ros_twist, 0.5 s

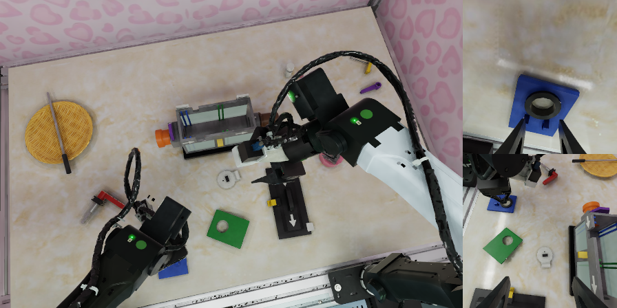R 286 -71 193, -1 71 -70, 100 6 4, 64. L 158 150 42, -4 0 -100, 27 -96 -1, 34. Camera 156 3 767, 27 -6 -96, -21 -98 0

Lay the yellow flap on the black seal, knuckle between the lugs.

right_twist: {linear: {x: 0.001, y: -0.088, z: -0.030}, angular: {x: 0.07, y: 0.16, z: -0.66}}
right_gripper: {position: 0.064}
left_twist: {linear: {x: 0.000, y: 0.000, z: 0.000}, angular: {x: 0.00, y: 0.00, z: 0.00}}
left_gripper: {position: 0.033}
